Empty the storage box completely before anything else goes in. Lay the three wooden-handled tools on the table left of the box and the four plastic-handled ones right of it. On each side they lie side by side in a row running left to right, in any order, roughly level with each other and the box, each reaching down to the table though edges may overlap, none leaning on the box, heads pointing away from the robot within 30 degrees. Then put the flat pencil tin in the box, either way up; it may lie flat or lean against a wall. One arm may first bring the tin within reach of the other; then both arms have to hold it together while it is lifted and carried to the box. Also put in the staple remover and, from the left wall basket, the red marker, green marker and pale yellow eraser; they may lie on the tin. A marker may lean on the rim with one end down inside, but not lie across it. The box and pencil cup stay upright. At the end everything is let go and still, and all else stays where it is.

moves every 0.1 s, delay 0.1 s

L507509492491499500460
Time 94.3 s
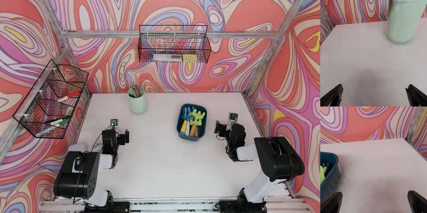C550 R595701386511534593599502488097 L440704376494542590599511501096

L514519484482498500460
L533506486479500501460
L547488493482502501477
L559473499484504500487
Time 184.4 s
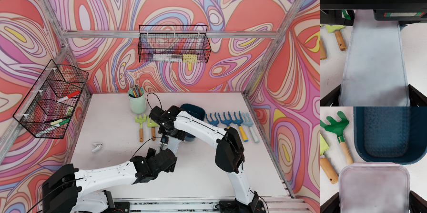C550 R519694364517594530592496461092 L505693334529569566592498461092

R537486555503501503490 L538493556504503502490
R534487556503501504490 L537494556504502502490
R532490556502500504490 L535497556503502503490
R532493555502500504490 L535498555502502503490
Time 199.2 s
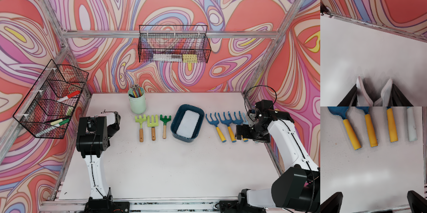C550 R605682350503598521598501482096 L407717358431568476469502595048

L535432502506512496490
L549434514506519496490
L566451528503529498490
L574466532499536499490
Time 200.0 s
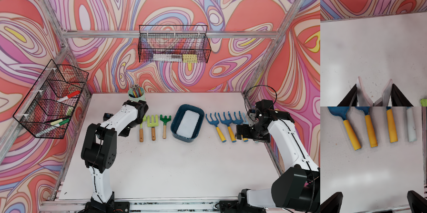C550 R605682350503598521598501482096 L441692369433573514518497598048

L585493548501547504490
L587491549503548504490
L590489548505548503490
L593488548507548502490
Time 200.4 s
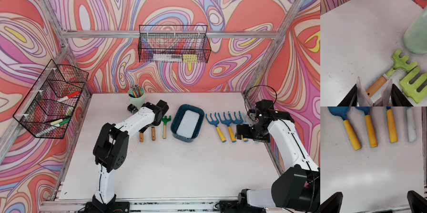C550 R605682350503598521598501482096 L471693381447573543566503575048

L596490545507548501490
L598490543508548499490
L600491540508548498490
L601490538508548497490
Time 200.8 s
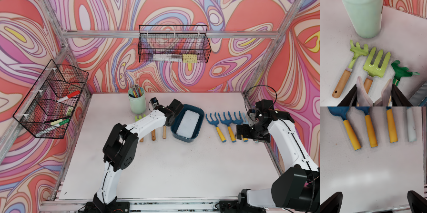C550 R605682350503598521598501482096 L497693390471572563592504538048

L602490535508549497490
L602491532507549497490
L599489533509546495490
L597487534510542494490
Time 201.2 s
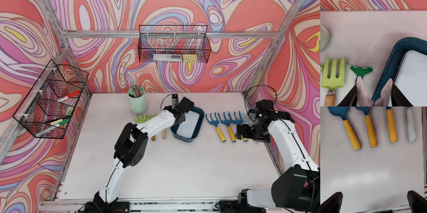C550 R605682350503598521598501482096 L523696399501573569600503495048

L582496531510533494490
L569505526509525494490
L547517514505517497490
L533523507503511498490
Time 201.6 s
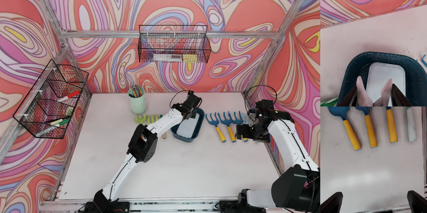C550 R605682350503598521598501482096 L544700409523570568594501467048

L521518502502507499490
L518510503503505498490
L518499505504504496490
L517496505505504496490
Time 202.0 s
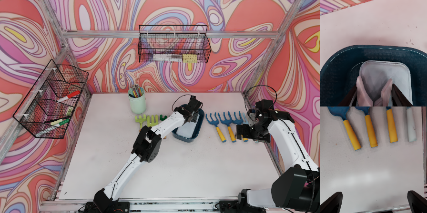C550 R605682350503598521598501482096 L546711409523573564593503463048

L515496503504504496490
L514496502504504497490
L515496502504504496490
L514496502504504496490
L515496502504504496490
L514496502504504496490
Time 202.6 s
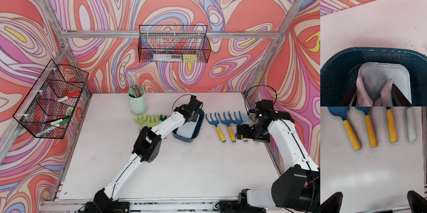C550 R605682350503598521598501482096 L547711409524573564593503462048

L513496502504503497490
L511496502504502497490
L507496502503501498490
L504496503
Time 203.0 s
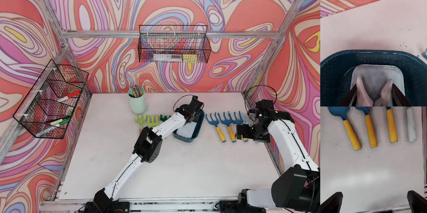C550 R605682350503598521598501482096 L550711409527571565591502459048

L500497503
L499498503
L499496502
L499496502
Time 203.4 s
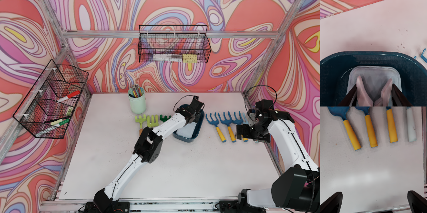C550 R605682350503598521598501482096 L551711409528570565591502459048

L499496502501499499519
L499496502501499499519
L498486499501499499517
L496477497
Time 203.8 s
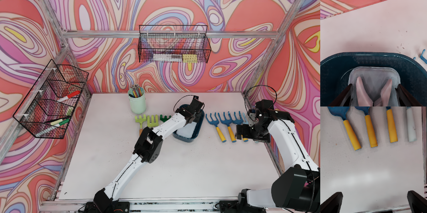C550 R606682350503598521598501482096 L551711409529570566591501459065

L492450499503495494500
L489423502505492490500
L464412496503484488500
L441410489500477488500
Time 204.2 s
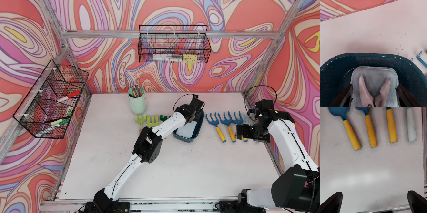C550 R606682350503598521598501482096 L550705409529569566592499461066

L418421484496472489500
L408433486494468490500
L405449484492467491500
L407460479490467493500
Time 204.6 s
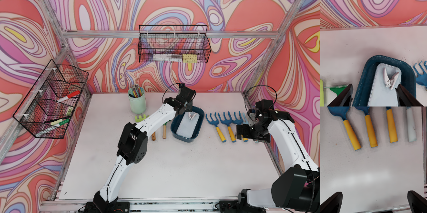C550 R606682350503598521598501482096 L530681406519568571598488485066

L408464473488468493500
L409462471488469493500
L407459470489468493500
L405457470490467493500
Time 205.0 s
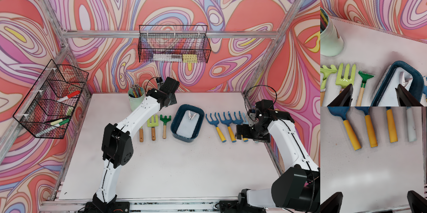C550 R606682350503598521598501482096 L508670403506573569597480513066

L406453471494465493500
L407448471498464494500
L407444467503461496500
L407442465506460498500
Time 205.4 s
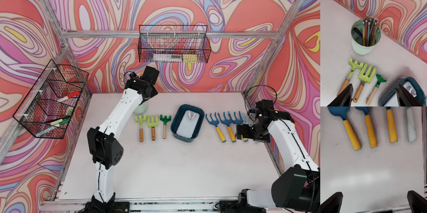C550 R606682350503598521598501482096 L477656400488577563583473549066

L408443460510457501500
L408444456512456503500
L415447454514458505500
L420448455515460505500
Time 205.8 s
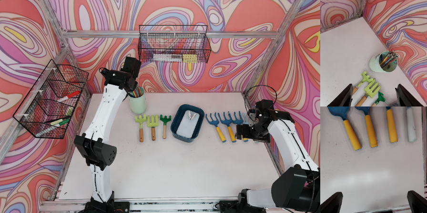C550 R606682350503598521598501482096 L452640395464570562557465574066

L425454462513467503500
L427460469511472500500
L426475474506479498500
L427490478501485496500
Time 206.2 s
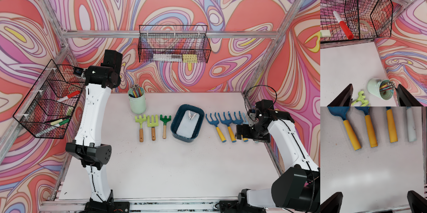C550 R606682350503598521598501482096 L429625388445560558531451581066

L432505485497490494500
L438505490498493493500
L452509495498496494500
L463514501497497495500
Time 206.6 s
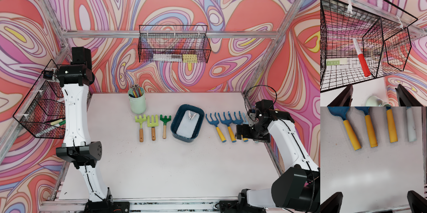C550 R606682350503598521598501482096 L404624385439562548514448584066

L478517502496499496500
L486516503496500496500
L494509500497501498500
L497505498
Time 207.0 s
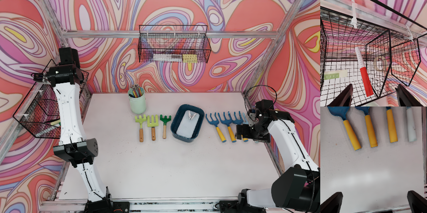C550 R606682350503598521598501482096 L396628386440566545509449586066

L499502497
L499502496
L499502496
L499502495
L499502495
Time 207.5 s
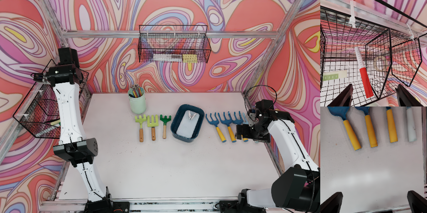C550 R606682350503598521598501482096 L395629387440566546510450586066

L499502495
L500502496
L501500496
L501498496
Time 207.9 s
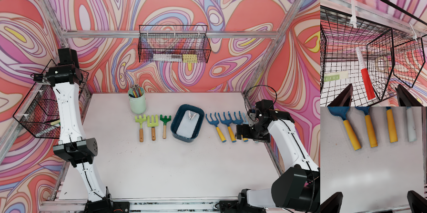C550 R606682350503598521598501482096 L395630386440567545510451587066

L501498496
L501498497
L501496497
L501495497
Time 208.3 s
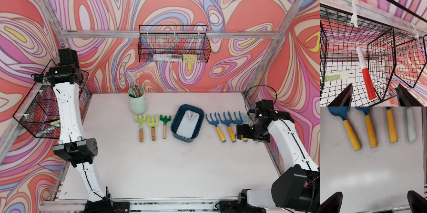C550 R606682350503598521598501482096 L395630386441567544510452587066

L501495498
L500494499
L500494499
L500496500
